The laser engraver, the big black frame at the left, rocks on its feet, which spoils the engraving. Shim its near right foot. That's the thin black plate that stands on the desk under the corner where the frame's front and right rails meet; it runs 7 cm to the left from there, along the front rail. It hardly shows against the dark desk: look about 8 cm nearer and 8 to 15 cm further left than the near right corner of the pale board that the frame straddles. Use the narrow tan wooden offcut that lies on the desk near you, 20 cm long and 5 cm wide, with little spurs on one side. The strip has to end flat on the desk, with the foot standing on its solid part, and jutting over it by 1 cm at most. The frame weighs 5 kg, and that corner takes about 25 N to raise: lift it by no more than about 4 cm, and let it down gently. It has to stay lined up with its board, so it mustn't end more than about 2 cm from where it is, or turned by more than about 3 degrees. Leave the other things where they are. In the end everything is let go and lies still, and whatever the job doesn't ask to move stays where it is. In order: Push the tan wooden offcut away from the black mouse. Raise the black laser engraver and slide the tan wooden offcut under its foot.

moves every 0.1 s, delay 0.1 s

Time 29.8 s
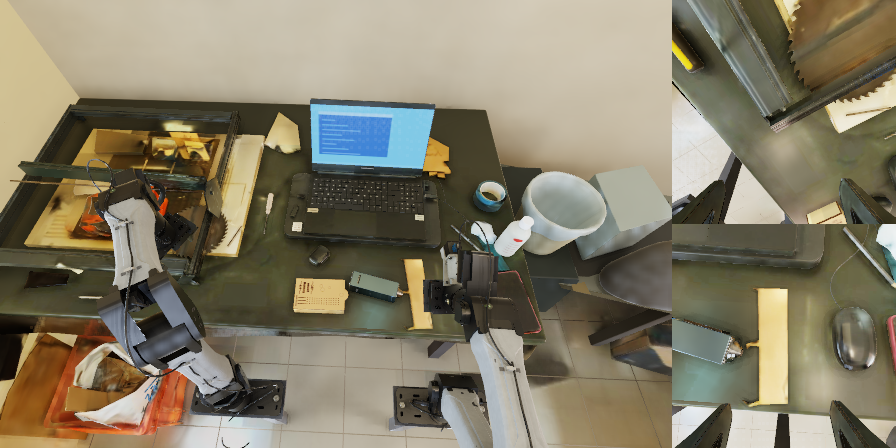C558 R560694324498586551600501502071 L405690347496600509551494586081

R493525493502501499500 L471516510497472498500
R494523494502501499500 L472515510497473498500
R495522494 L474515510497475499500
R497517495502501499500 L479511507498479499500
R498513496 L482508506498482500500
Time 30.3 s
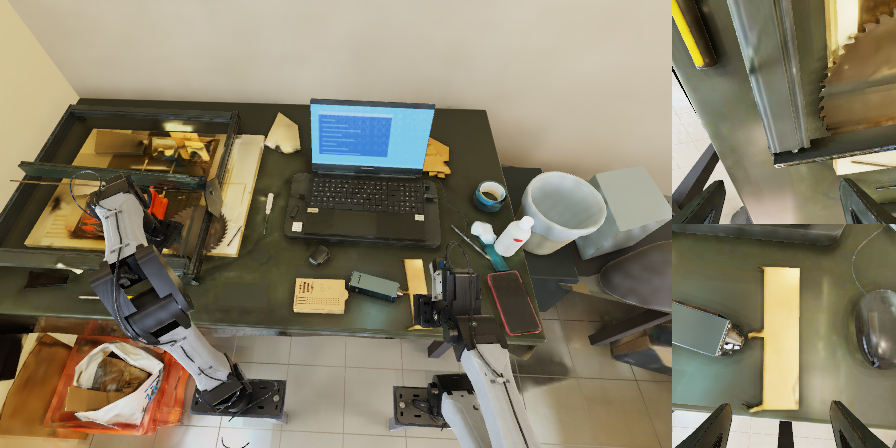C558 R557706321497586552600501504071 L396699349501600501522499598081

R499507499 L485503505499486500500
R499504500 L488501504500490501500
L491499503500493501500
L493497503501495501500
R501498502 L493497503501496501500
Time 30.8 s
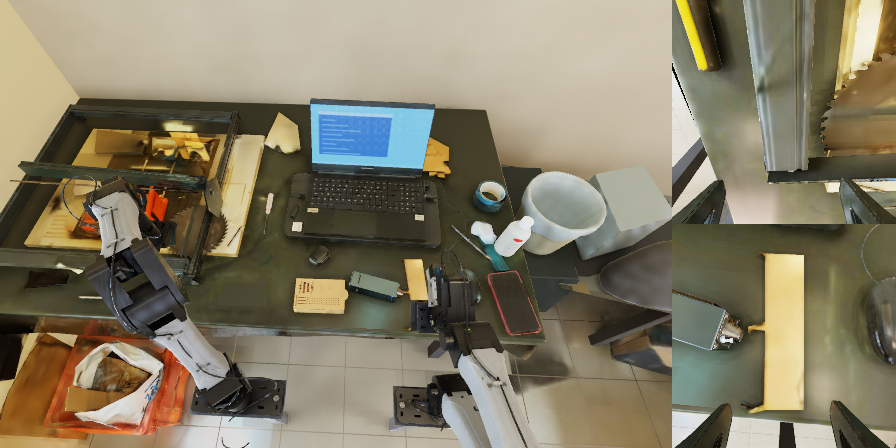C558 R556709320497586552600501504071 L393702350502600499510501599081

R501498502 L494497503501497501500
L494497503501497501500
L496498502
L497499501
hold
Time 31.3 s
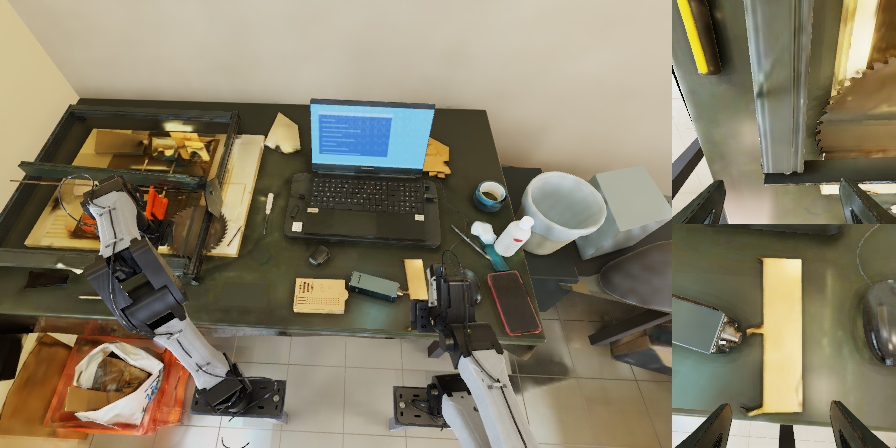C558 R556709320498585553600500503071 L392701351501600500507500600081

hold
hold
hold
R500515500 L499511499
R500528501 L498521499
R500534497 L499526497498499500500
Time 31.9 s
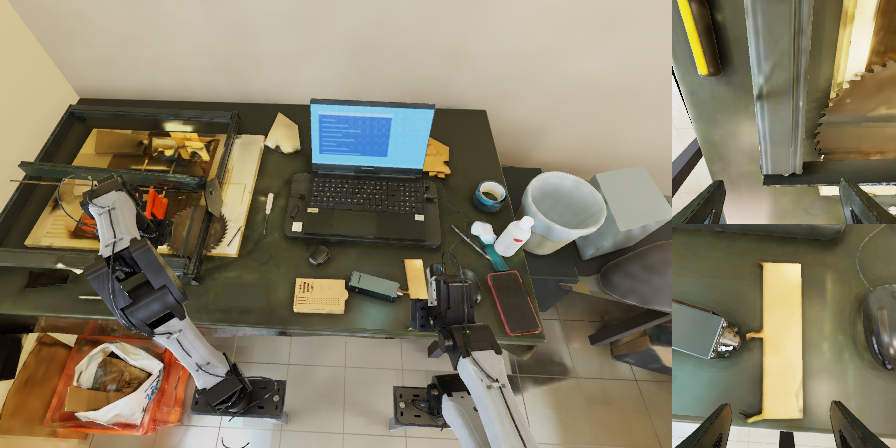C558 R556711321498583555600500503071 L391702351500600501507499600081

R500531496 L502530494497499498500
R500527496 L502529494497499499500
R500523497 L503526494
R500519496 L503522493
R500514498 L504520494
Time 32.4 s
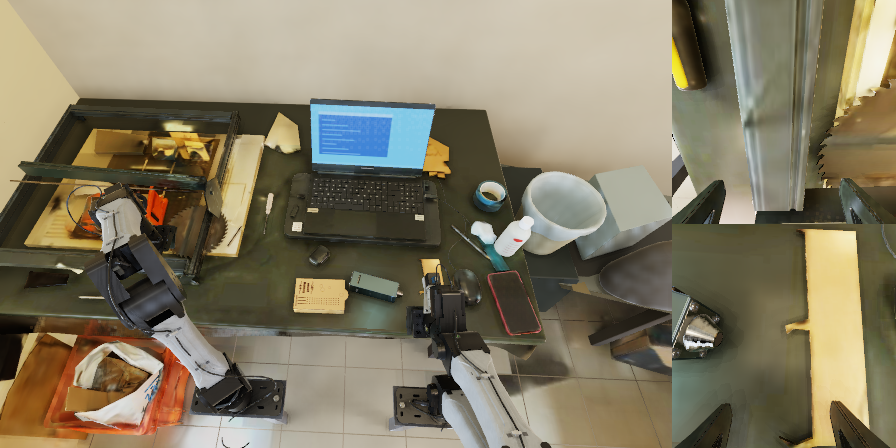C558 R556722321498584555600500503071 L390710352500600501506499600081

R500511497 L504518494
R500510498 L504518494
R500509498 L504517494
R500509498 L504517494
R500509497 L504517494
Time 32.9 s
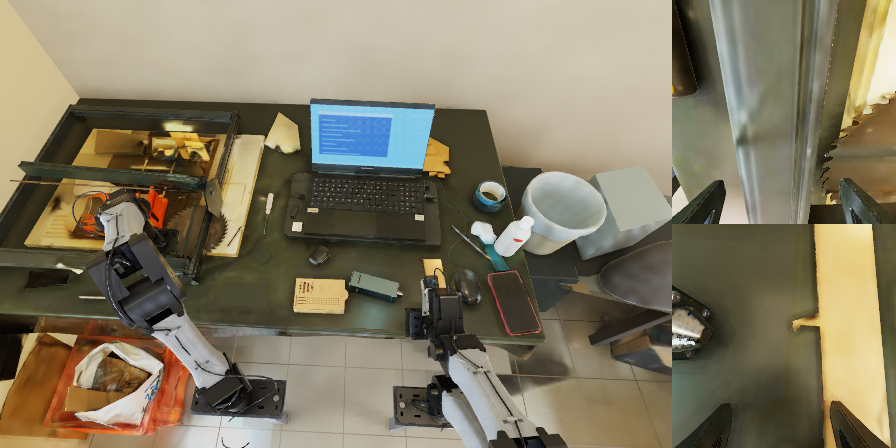C558 R556726321498584555600500503071 L390714351500600501505499600081

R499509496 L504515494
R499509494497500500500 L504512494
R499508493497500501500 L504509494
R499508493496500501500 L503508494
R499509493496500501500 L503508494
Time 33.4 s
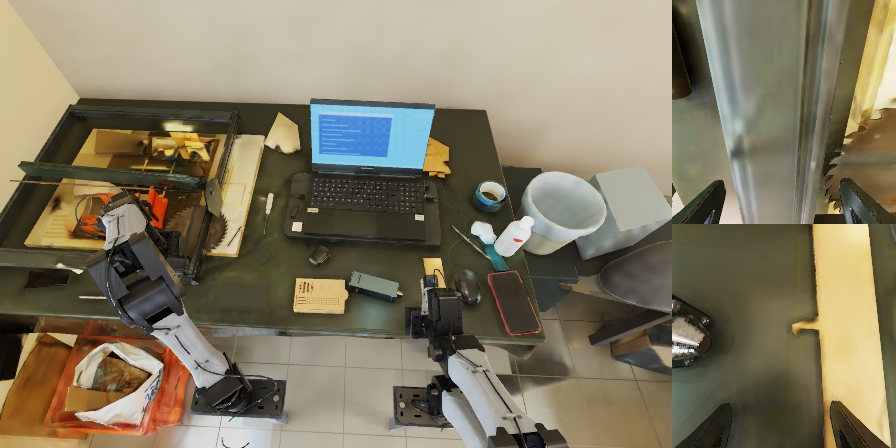C558 R556726322499582557600499503071 L390716351500600500505500600081

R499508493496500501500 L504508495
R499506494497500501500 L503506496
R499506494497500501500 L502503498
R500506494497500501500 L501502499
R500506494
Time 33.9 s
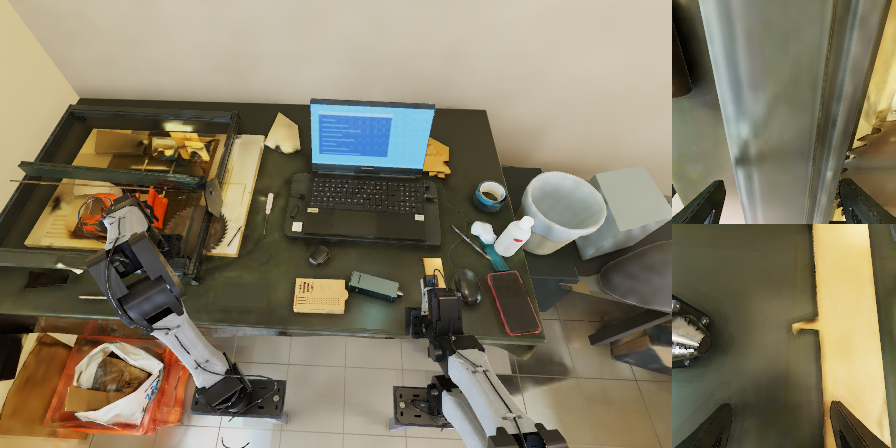C558 R556726323499582557600499503071 L391718350501600499505501600081

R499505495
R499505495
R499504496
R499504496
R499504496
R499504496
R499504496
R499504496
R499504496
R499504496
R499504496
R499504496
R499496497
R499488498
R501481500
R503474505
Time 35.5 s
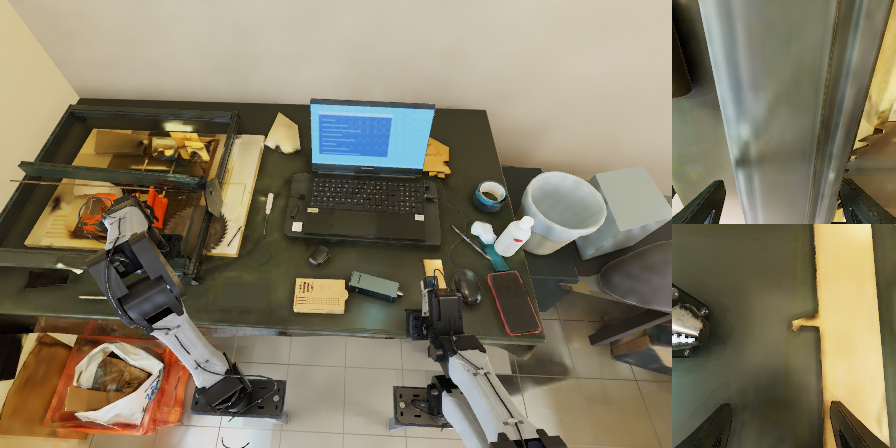C558 R556726320499585553600499503071 L391718350501600499505501600081

R516472510504500501500
R527471515507499500500
R532474519509496499500
R528476521510492498500
R520477522510490497500
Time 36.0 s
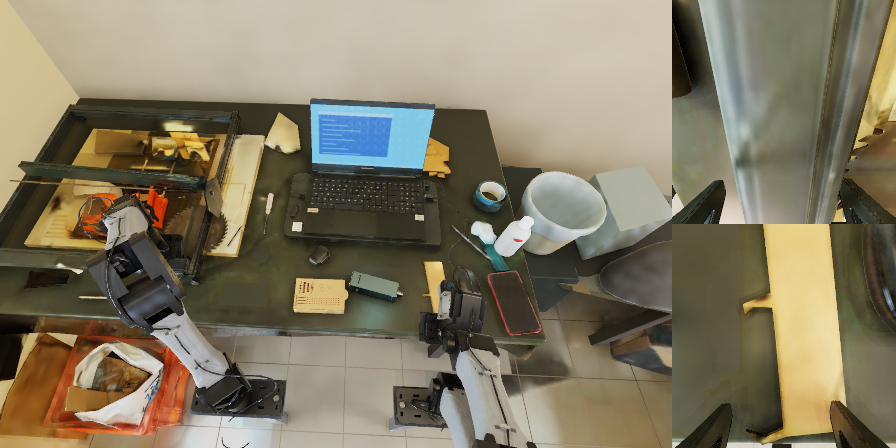C558 R565726316500589546600503494071 L391718350501600499505501600081

R512481523511490496500
R509486522510492495500
R508490520510494495500
R506495515507496496500
R505497512506497497500
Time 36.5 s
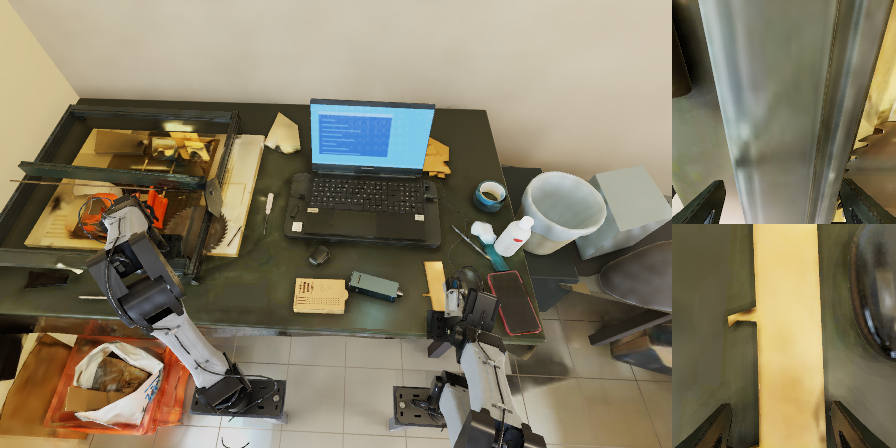C558 R568726318497587550600503500071 L391718350501600499505501600081

R505496511505498497500
R504498508504498497500
R503500506503498498500
R503502505502498498500
R503503504502498498500
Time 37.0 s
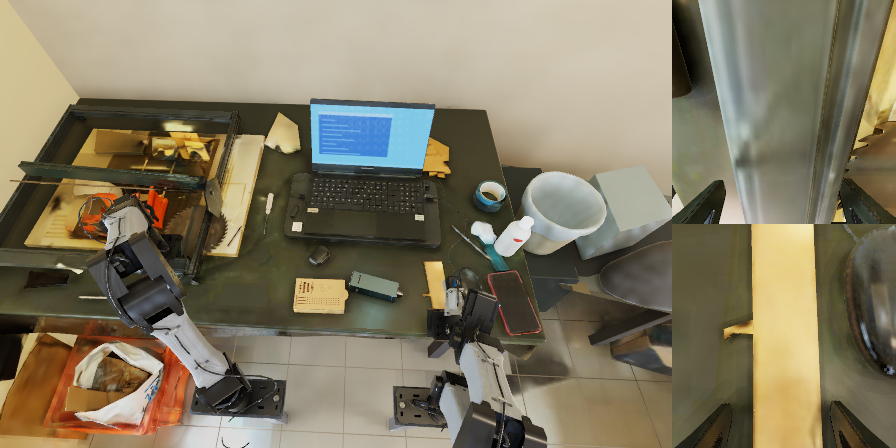C558 R569727321498584554600501501071 L391718350501600499505501600081

R502503502
R501502500
R500500500500500500500
R500500500
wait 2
R500500497
R500500494
R500500494499499499500
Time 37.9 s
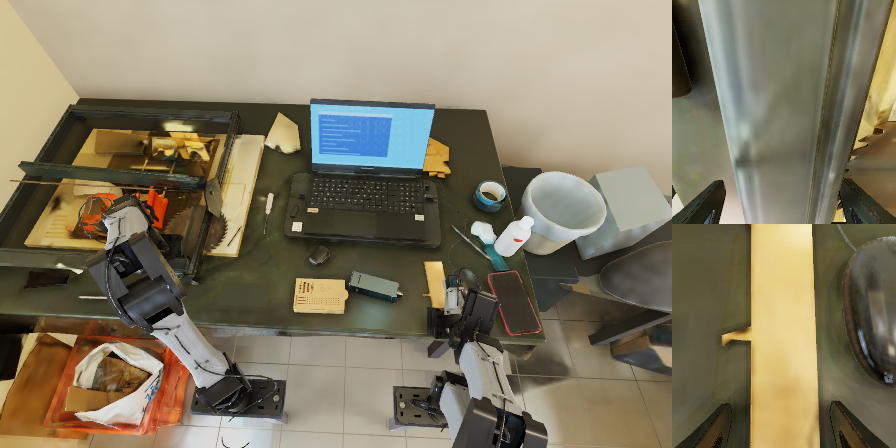C558 R570727322499583556600500502071 L391718350501600499505501600081

R500502495
R501504497
R501504497
R501503497
R501503497
R501503497
R501503497
R501503497
R501503496
R501503497
R501503497
R501503497
R501503497
R501503497
R501503497
R501501497499499500460 L500500500500500500460
R501500497499499500460 L500500500500500500460
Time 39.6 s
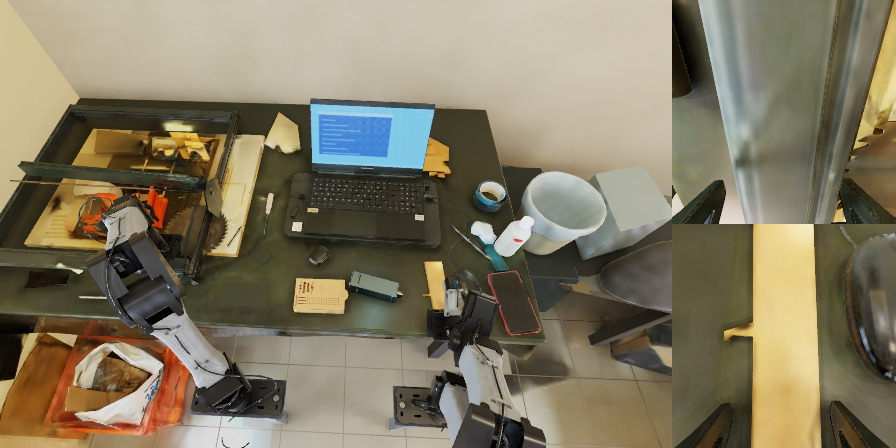C558 R569727321499583556600500502060 L391718350501600499505501600070

R501500498499499499460 L500500500500500500460
R501500498499499499460 L500500498500500500460
R501500498499499499460 L500500498500500500460
R501500498499499499460 L500500498500500500460
R501500498
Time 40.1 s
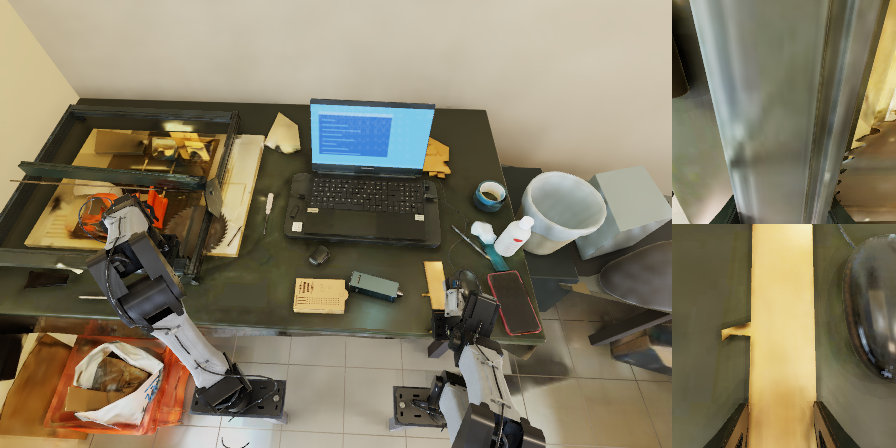C558 R570727321499583556600500502047 L391718350501600499505501600044

hold
hold
hold
hold
hold
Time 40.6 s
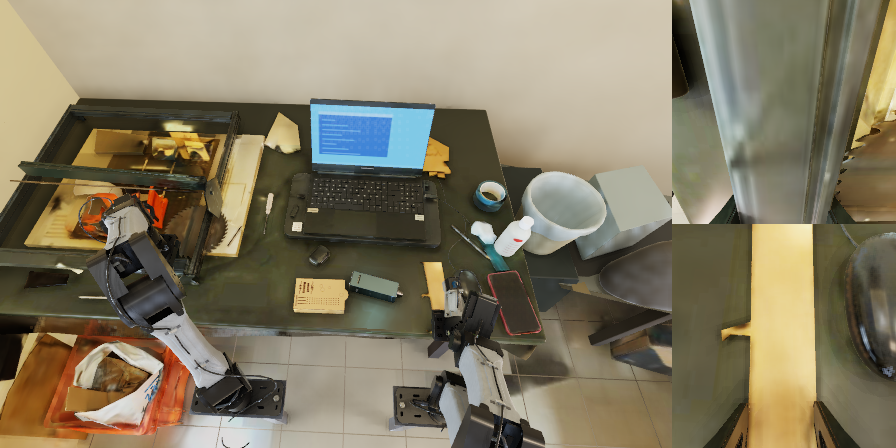C558 R569727321498583556600500503047 L391718350501600499506500600044

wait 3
R501496500501500499490 L500500499
R502492500503500499490
R501485501504498499490
R500479503505495499490
R495467508507488499490
R492456514508483498490
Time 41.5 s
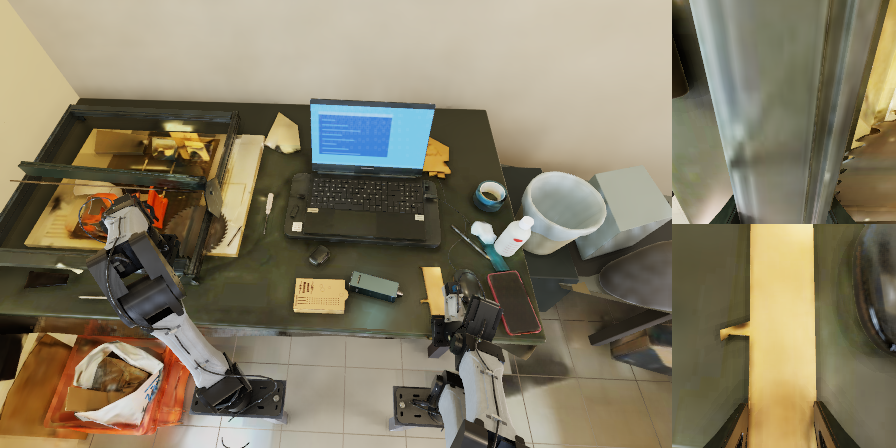C558 R568727316495585552600503505047 L391718350501600500506500600044

R484448522511478497490
R479444528514476496490
R481450529515480496490
R474458527514482497490
R467464525513483498490
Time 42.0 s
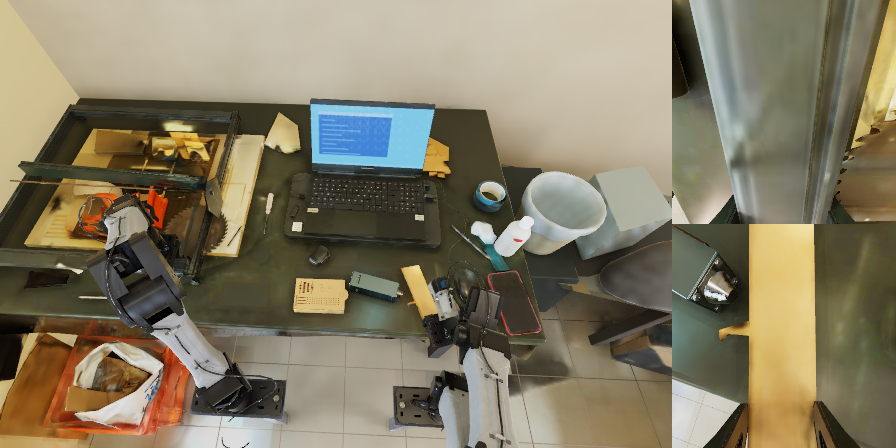C558 R559718315481586547596506529047 L391718350501600500506500600044

R462466524512483498490
R460469523511485500490
R461472524511488500490
R460474526511490500490
R471474525510494501490
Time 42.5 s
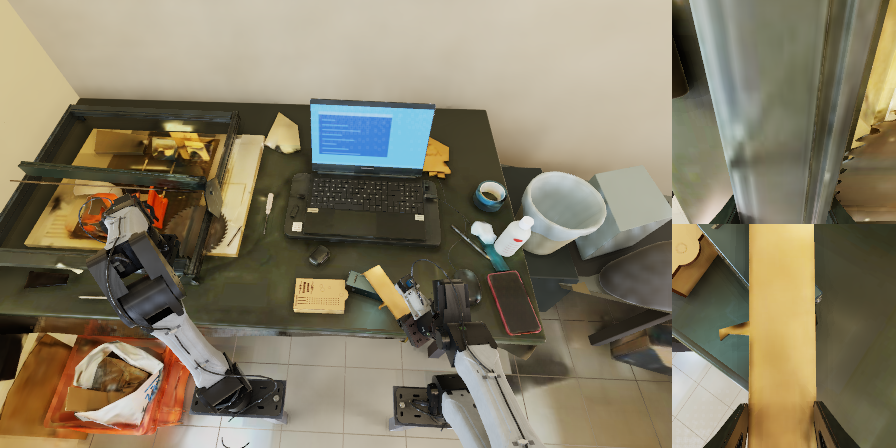C558 R542715316469586541583504555047 L391718350501600500506500600044

R470474525510495502490
R464474525511492502490
R456474525511489503490
R466474524510493503490
R464474524510493503490
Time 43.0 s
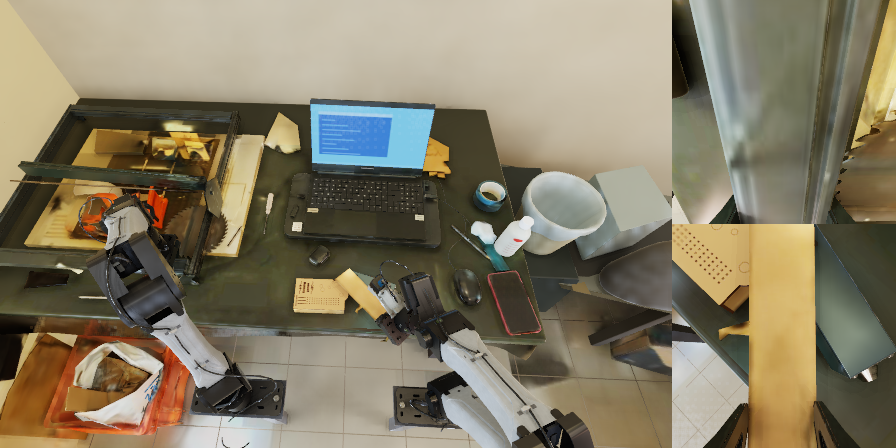C558 R529715317463586535573504568047 L391718350501600500506500600044

R457474524510491504490
R450475524510488505490
R460475523509492505490
R459475522509491505490 L500497499
R452474523510490506490 L500495499
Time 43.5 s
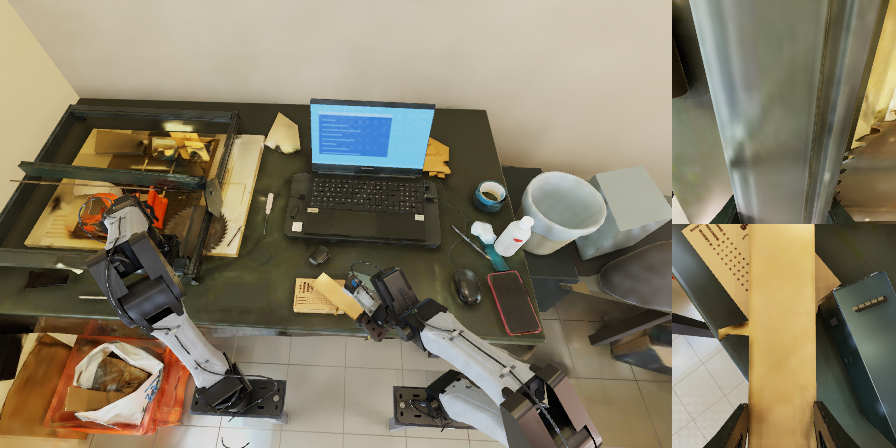C558 R516716318459587529562504578047 L391718350501600500506500600044

R444474524510487507490 L500492500
R455475522509490507490 L500492500
R454475521509489507490 L499489501
R447475519509487508490 L499486501
R438475519509484508490 L499484501
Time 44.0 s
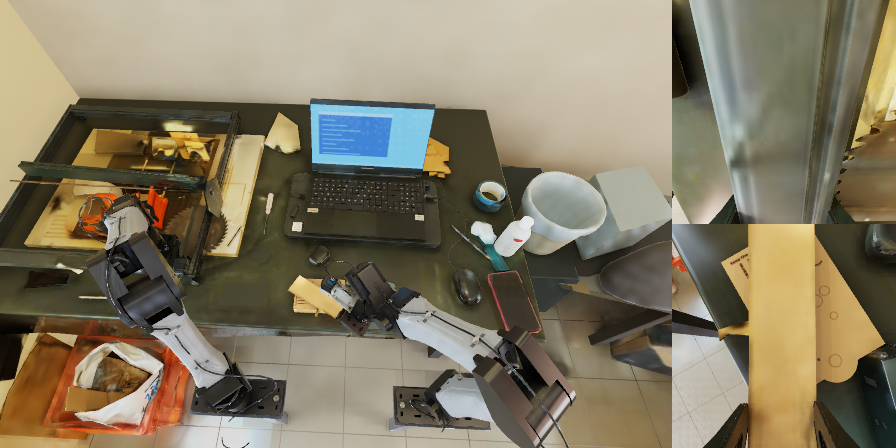C558 R503717319456587523551503586047 L391718350501600500506500600044

R449475517508487508490 L499483501
R449477517508487509490 L499483501
R444478517508485509490 L499484501
R437480516507483509490 L499484501
R446479515507486509490 L499483501
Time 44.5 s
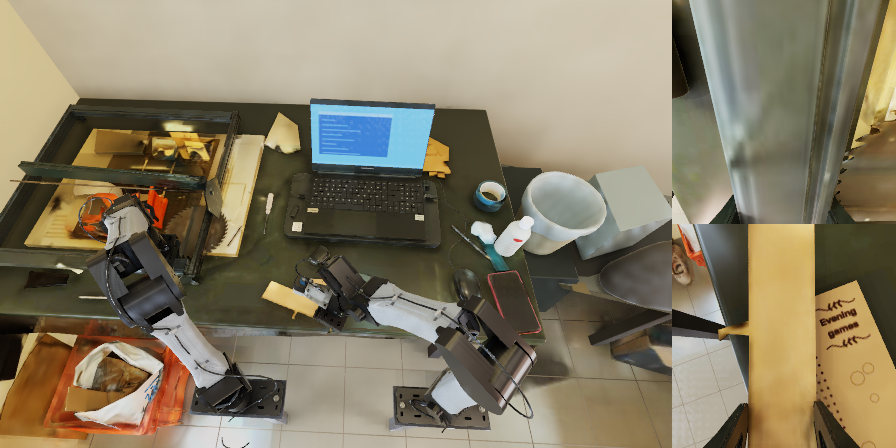C558 R488718321453587515536504593047 L391718350501600499506500600044

R446479514507487509490 L499485501
R442480514507487509490 L499486501
R436482514507485509490 L499486501
R448482512506488508490 L499487501
R449485510505491507490 L499487501
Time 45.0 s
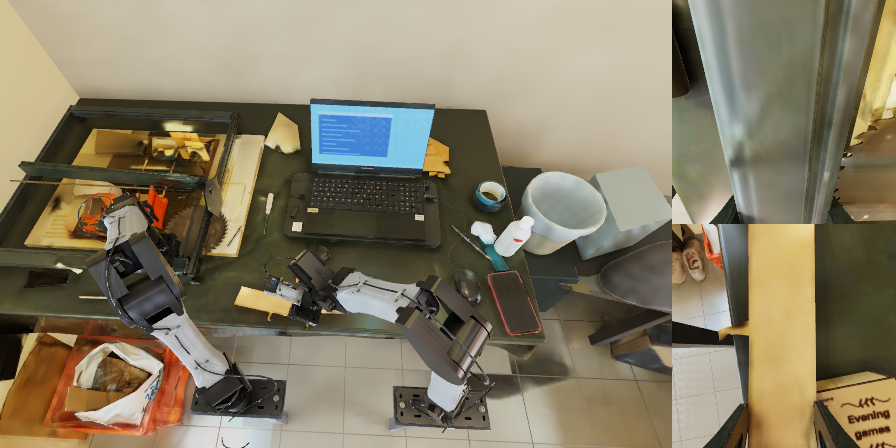C558 R472719323450586508521503598047 L391718350501600499506501600044

R446487510505493507490 L499487501
R439490510504494507490 L499487501
R451490508504496506490 L499486501
R452492509503498505490 L499487501
R447489513504500506490 L499487501
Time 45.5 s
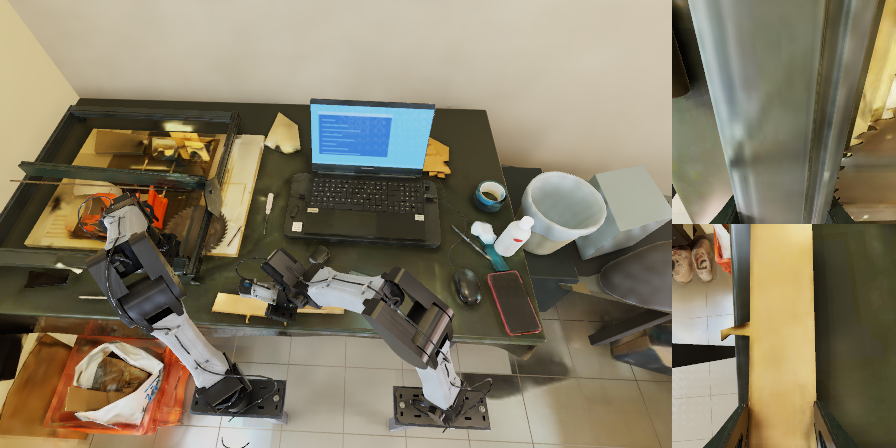C558 R458723323450587502512504599047 L391718350501600499506501600044

R438486517505500507490 L499486501
R449485514505501507490 L499487501
R452487513505501507490 L499487501
R453488513505502506490 L499487501
R453490513505501506490 L499486501
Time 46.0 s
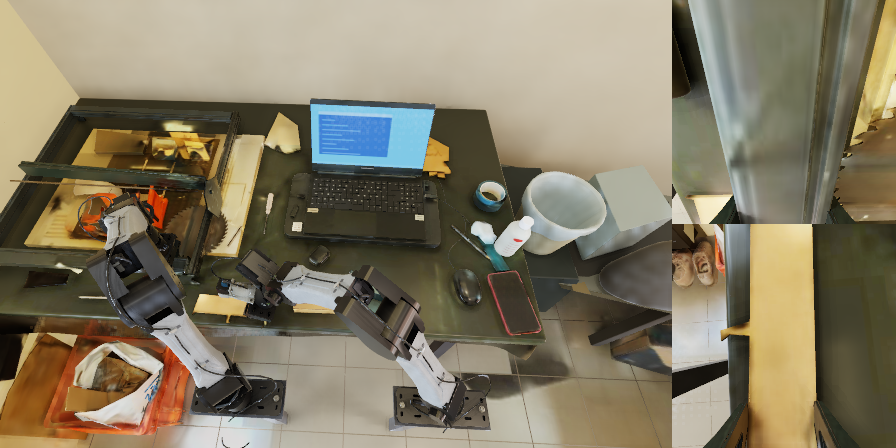C558 R444725326450586502511504599047 L391718350501600499506501600044

R459491511505501505490 L499487501
R465492510504501505490 L499487501
R469492509504502504490 L499487501
R474490508504502505490 L499487501
R477493506504501505490 L499487501
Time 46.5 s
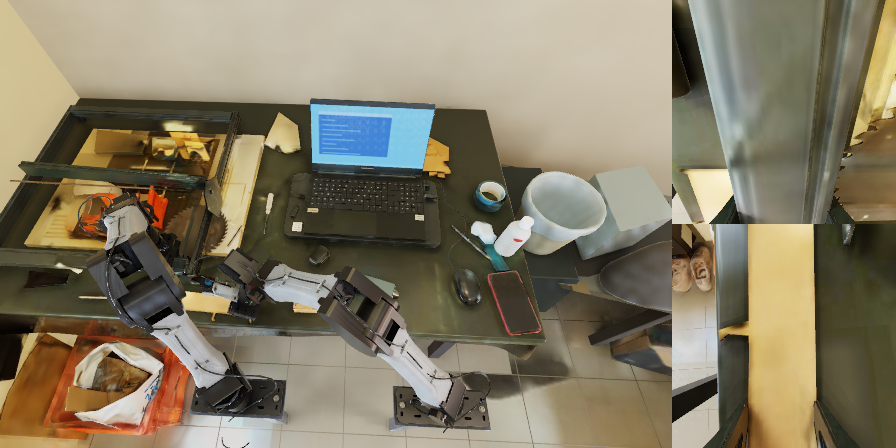C558 R435727327450586503511503599047 L391718350501600499506501600043

R478495506504501505490 L499487501
R478495506504501505490 L499487501
R480498505503501504490 L499487501
R482500504503501504490 L499487501
R484503504503501504490 L499487501
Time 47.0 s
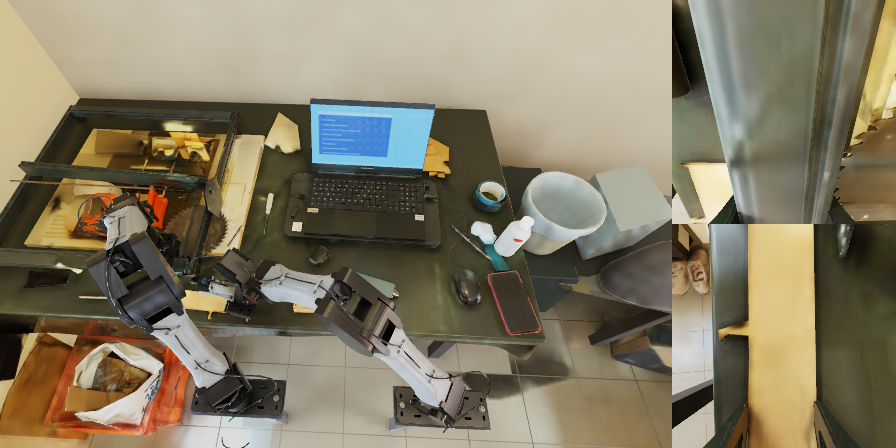C558 R433727328449586504512502599047 L391718350501600499506501600043

R485505503503501504490 L499487501
R486505502503501503490 L499487501
R488505501502501502490 L499487501
R488505501 L499487501
R488505501 L499487501
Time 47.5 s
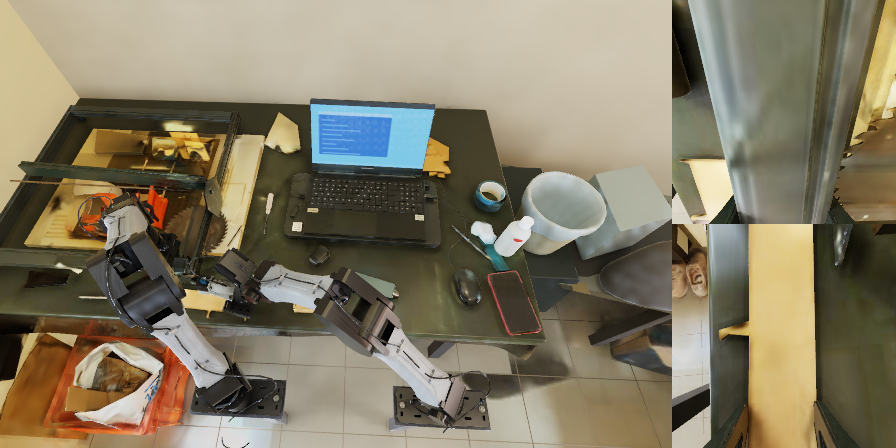C558 R432727329448585505512502599047 L391717350501600499506501600043

R488505501 L499487501
R488505501 L499487501
R491505500 L499487501
R491504500 L499487501
R494504499 L499487501
R497505499 L499487501
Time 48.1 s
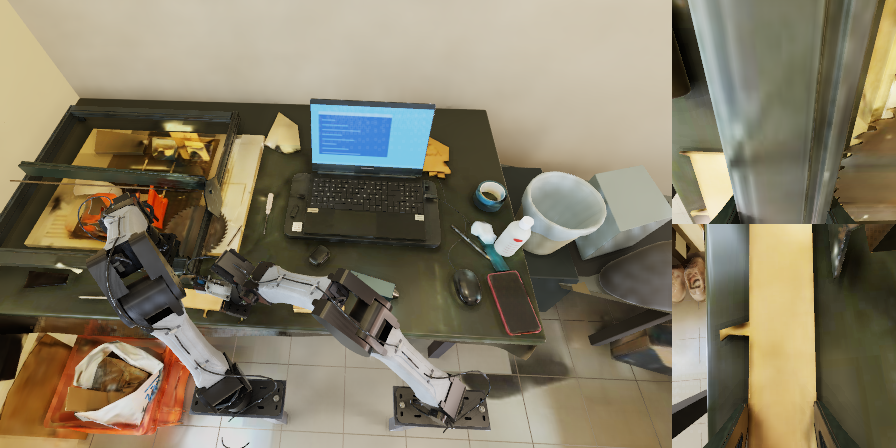C558 R429727329446584507513500599047 L391717350501600499506501600043

R499504499 L499487501
R500504499 L499487501
R501504499 L499487501
R501504498 L499487501
R501504498 L499487501
R501504499 L499487501
R501504499 L499487501
R501504499 L499487501
R501504499 L499487501
R501504499 L499480501
R501503499 L499474501
R501502500 L499469501
L498465502
R501501501 L498462502
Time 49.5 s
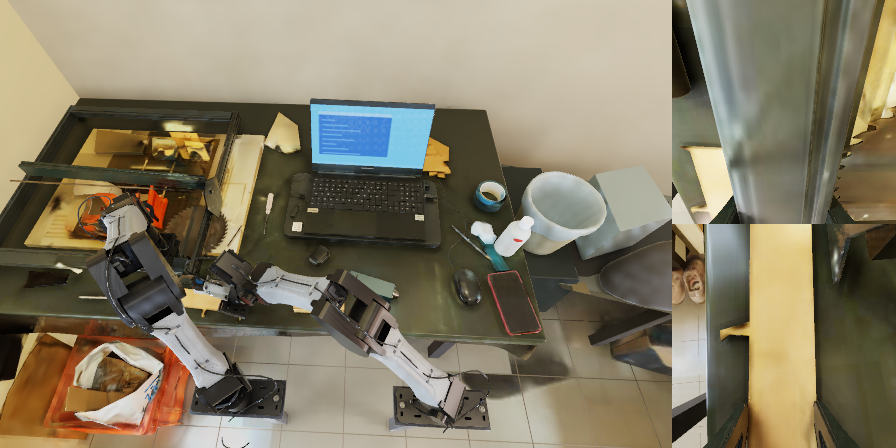C558 R428727329446584507513500599047 L391717350501600499507501600043

R501500501 L498459502
L498458502503499502490
R502499501 L498457502503499502490
R502498502 L498457502503499503490
R502498502 L498456503504499503490
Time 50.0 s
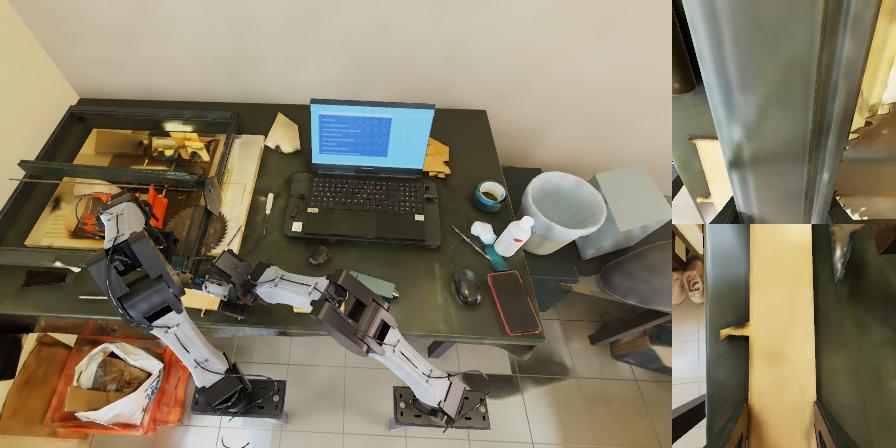C558 R428727329446584507513500599047 L391715351503600497507503600043

R501497502500499500490 L498456502504499503490
R501496503 L498455502504499503490
R499497510 L498456502505499503490
R496497516 L498458502505499504490
R495497521 L498459502505499504490
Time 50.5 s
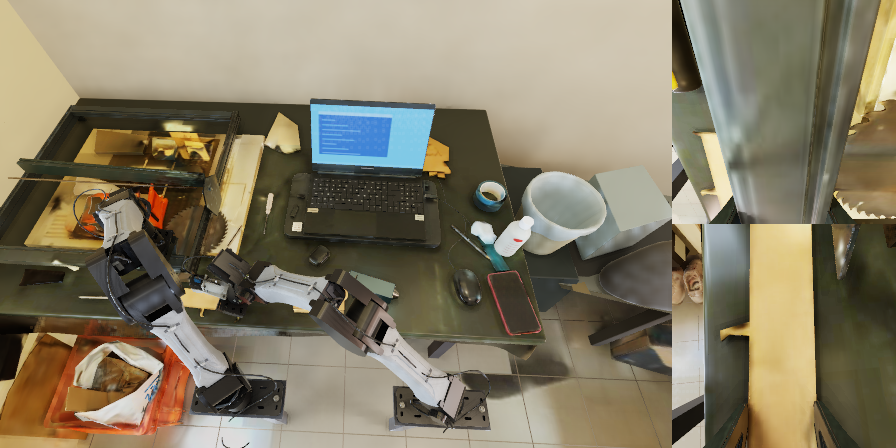C558 R427727330446584507513500599047 L391714351503600496507504600043

R496497523 L499459502505499503490
R497497527 L499459502505499503490
R498498529 L498459502505499504490
R502499523 L498464502505499504490
R505500516 L498470502505499503490
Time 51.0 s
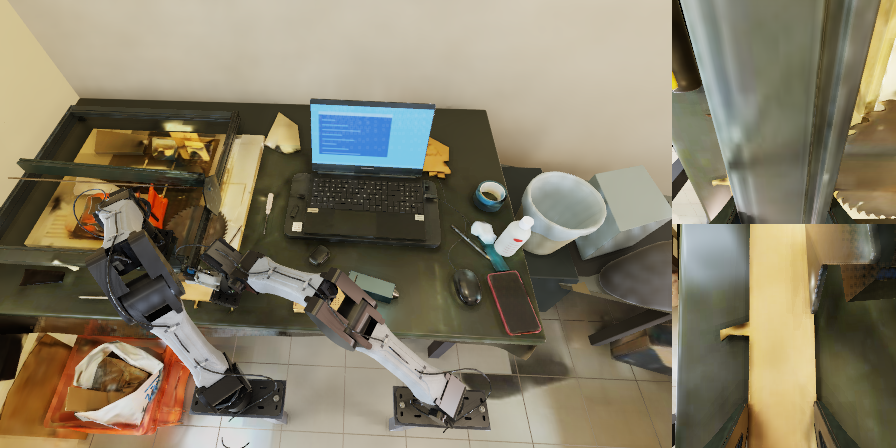C558 R422727336446584506512500599047 L391714351503600496507504600043

R507500511 L499474502505499503490
R508500510 L499477501505499503490
R508500510 L499482501504499503490
R508500510 L499483501504499504490
R508500510 L499484502504499504490
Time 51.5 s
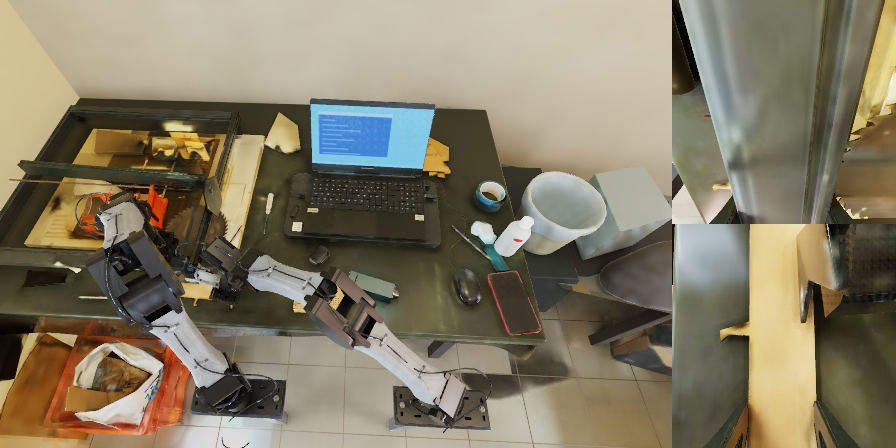C558 R421727337445584506511501599047 L391716350504600497507502600043

R507500509 L498486501503499504490
R507500509 L499485501503499504490
R507500509 L499488501502499504490
R506500509 L499491501502499504490
R505499508 L499493501502499504490
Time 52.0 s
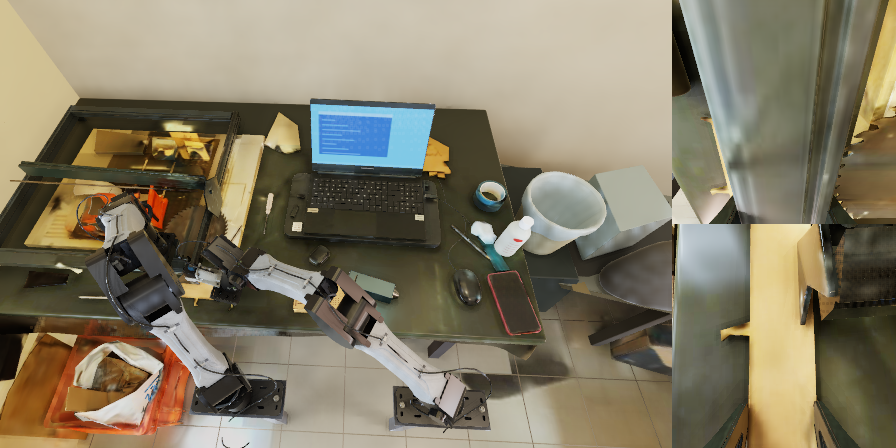C558 R421727337445583505510501599047 L391717350504600498507502600044

R505499507 L499496500502499503490
R505499507 L499499500502499503490
R504500506 L499502500501498502490
R504499506
R504500506
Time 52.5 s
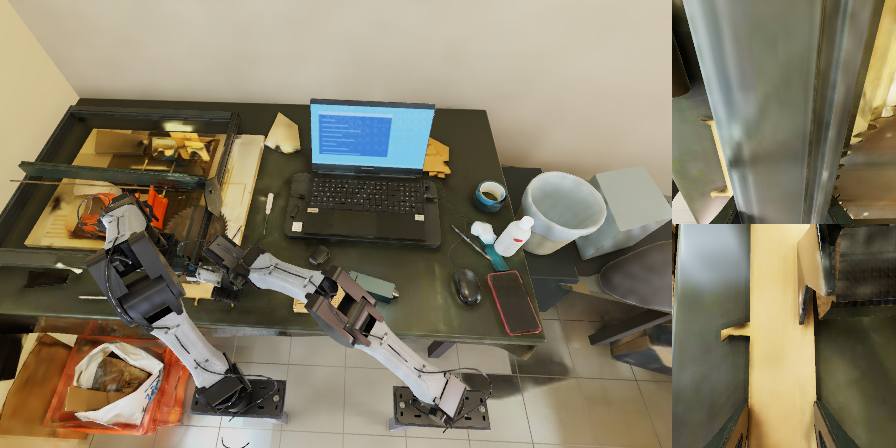C558 R422727338444583504509501600047 L391717350502600499507501600043

R504499505
R504499505
R504500505
R503499505
R503500505
R503500505
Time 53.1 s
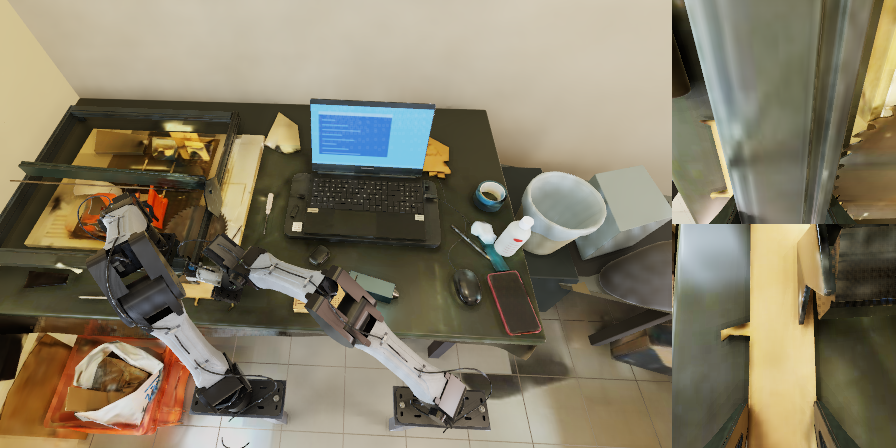C558 R422727338444583504509501600047 L391717350501600499507501600043

R503499505
R503499505
R503500505
R503500505
R503499505
R503500505
R502499503500502499524 L500502499500499500538
R501498502500502499524 L500503499500499500538
R501497502501502499520 L500502500500500500530
R495497495 L499497505502504500500
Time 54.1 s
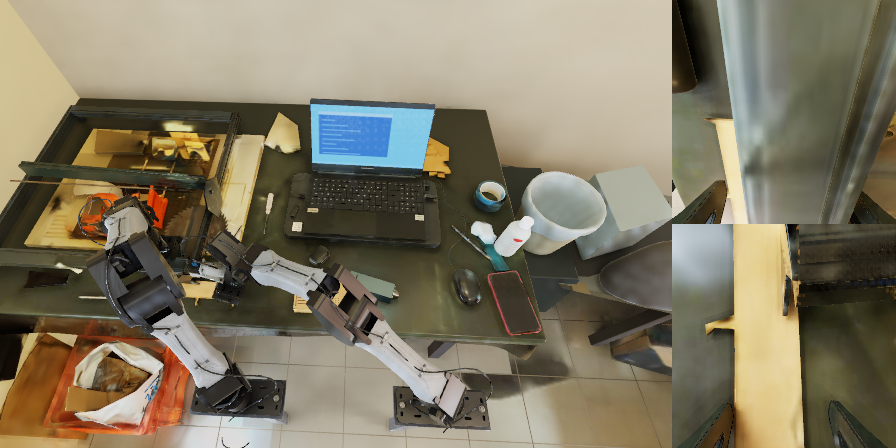C558 R424727341446584507513500599069 L391719349501600497502503600080

R492489486500497501500 L499483506502506500500
R493481483499496502500 L499469506502507500500
R495474483500496502500 L498457508503507501500
R496467483500496502500 L494449515507507503500
R497454483500495504500 L494446515508507503500
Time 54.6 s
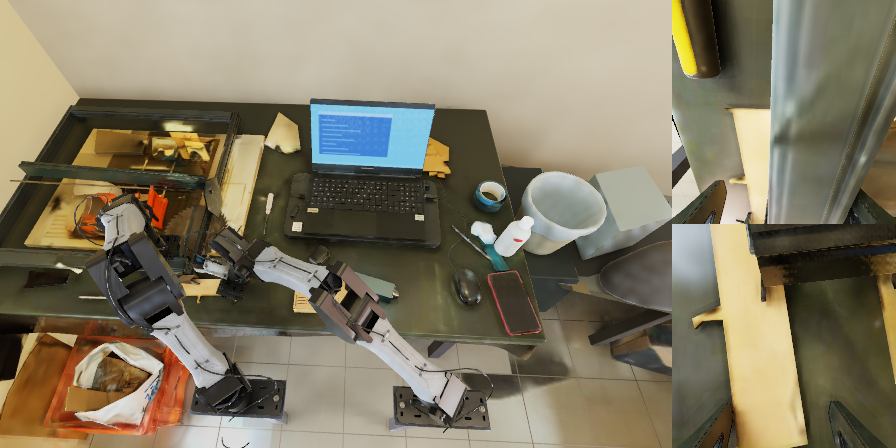C558 R427727343450586508515500599069 L392714347504600493499507600080

R497442482501495506500 L495444514508508503500
R495430482502494509500 L495443514508508503500
R492421481503493510500 L496443513508508503500
R484427481504492512500 L496457512508508503500
R477437481504491514500 L497471511508508503500
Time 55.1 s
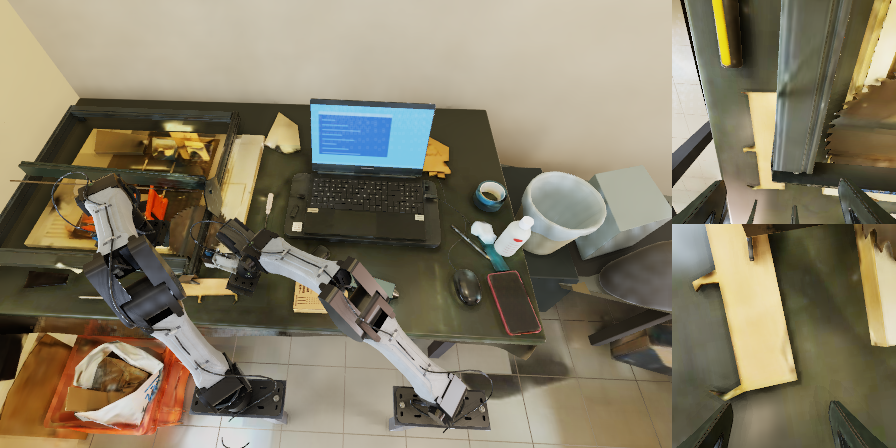C558 R436721343457590506519502598069 L391699349503600494499506600080

R474447481504491513500 L499480508506508502500
R474452480504491512500 L499481507506508501500
R474452481504491513500 L499481507506508501500
R474452481504491513500 L499481508506508502500
R476455483503492512500 L500484507505508501500
